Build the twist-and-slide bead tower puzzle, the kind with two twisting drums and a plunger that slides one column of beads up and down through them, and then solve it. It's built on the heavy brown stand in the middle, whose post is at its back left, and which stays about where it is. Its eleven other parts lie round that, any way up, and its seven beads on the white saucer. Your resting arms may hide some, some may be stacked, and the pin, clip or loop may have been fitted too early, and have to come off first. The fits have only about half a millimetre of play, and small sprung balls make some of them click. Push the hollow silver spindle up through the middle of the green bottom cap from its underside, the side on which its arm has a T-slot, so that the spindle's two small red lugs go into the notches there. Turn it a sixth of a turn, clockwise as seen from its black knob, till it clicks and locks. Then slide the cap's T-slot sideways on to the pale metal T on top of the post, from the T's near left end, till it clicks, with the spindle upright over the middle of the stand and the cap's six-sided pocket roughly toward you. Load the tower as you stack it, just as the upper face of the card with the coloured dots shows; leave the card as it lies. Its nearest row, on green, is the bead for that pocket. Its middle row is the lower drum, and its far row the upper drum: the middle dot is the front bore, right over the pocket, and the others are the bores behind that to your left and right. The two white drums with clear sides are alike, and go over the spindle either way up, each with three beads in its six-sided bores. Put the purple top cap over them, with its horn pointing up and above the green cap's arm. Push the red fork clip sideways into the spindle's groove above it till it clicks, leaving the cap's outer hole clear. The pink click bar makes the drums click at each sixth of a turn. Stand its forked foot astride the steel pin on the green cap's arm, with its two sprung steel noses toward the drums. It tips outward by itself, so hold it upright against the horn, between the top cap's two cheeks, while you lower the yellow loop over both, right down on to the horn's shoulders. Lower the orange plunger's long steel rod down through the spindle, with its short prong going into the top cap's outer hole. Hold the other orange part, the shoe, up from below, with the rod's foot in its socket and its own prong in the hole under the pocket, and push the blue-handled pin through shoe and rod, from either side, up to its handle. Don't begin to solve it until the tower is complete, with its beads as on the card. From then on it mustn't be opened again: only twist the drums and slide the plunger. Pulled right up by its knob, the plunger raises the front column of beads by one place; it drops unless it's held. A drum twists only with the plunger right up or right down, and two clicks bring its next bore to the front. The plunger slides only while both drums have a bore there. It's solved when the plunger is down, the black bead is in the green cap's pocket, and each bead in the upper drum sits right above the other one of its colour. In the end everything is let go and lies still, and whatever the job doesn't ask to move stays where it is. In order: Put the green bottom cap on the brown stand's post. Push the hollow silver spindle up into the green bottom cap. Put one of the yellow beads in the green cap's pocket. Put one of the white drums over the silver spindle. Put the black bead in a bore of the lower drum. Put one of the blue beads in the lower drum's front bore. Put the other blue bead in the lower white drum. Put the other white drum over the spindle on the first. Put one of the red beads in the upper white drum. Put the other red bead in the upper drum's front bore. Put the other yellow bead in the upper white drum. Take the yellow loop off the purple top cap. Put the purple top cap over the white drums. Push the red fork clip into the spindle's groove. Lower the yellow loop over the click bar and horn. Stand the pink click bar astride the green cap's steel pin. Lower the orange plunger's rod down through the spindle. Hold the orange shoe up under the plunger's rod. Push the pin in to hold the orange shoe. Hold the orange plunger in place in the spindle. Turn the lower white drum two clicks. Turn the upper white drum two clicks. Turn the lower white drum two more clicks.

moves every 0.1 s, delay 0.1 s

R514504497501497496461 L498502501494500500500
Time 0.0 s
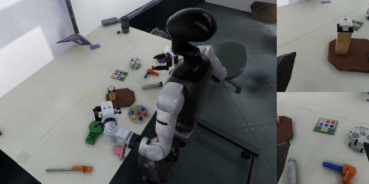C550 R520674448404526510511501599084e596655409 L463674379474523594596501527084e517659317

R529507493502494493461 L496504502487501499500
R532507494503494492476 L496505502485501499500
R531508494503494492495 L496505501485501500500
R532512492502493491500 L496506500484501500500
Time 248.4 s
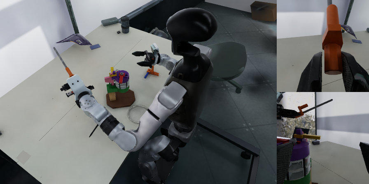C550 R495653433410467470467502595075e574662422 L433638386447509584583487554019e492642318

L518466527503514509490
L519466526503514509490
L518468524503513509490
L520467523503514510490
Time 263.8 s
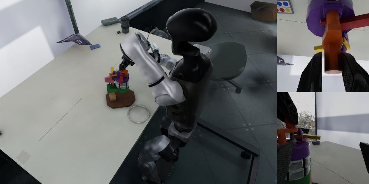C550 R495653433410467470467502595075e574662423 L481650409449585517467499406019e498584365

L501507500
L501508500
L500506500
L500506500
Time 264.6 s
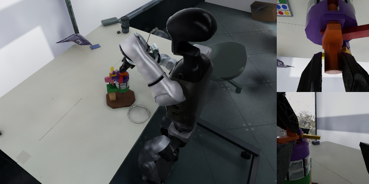C550 R495653433410467470467502595075e574662422 L481654409449584517467499406019e498585367

hold
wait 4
R509509508497504493460 L500502500499500500514
R518518516495507486460 L500502500499500500512
R516514514495506489466 L501501500499500500509
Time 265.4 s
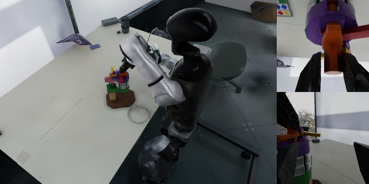C550 R497656434408472472469505595051e576661422 L481654409449584517467499406025e498585367

R514513512496507489486
R516517514495509486495
R520524515495511481500 L503495500
R518523514496512481500 L506491499
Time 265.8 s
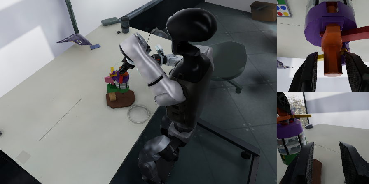C550 R502662438403485480478513597028e584658422 L481655409449584516467498406029e498586367

R518524512497512481500 L508487498
R519524511498512481500 L509487496
R520525511499513481500 L511485495
R521526511500513481500 L513483495
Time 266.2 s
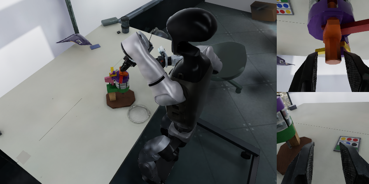C550 R510672443401511497499521598027e593653421 L483650409448584517466498406030e499583365

R522527511501513481500 L514486495502497493500
R524528512501513480500 L514491496504494487500
R526527512502513479500 L514496496506491482500
R528527512502513479500 L514499497507490481500
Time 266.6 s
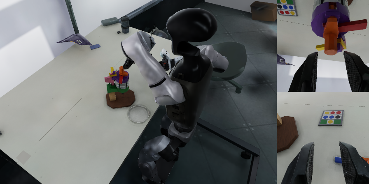C550 R517680446405531510517520597027e597649419 L486645407453586517469502405030e500581361

R530527513503512479500 L513502496509490481500
R531527514504512479500 L513504495510490481500
R534527514504513479500e506495494 L513508492510490482500
R536527514504513479500e505497493 L513511491510491482500
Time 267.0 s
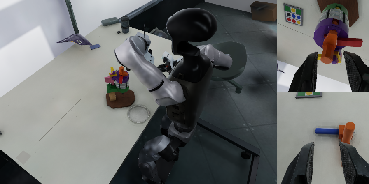C550 R527690450420554525535510593027e601645418 L491646405473593523486519403030e495582355

R526518511503509486500 L513513490511491483500e483514479
R515509506502504492500 L512515489511491483500
R507503503502502497500 L512516489512491484500
R506502502 L511517489512491485500
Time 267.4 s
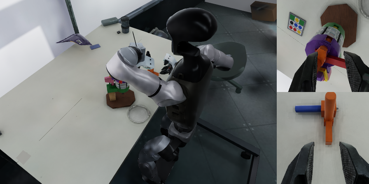C550 R534695452430564533544502590027e601645417 L494650402488594531502532405030e489586348

R505502502 L510519488512490485500
R505502501 L509521486512490485500
R503501502 L509522486513490486500
R503500502 L510523486513490487500
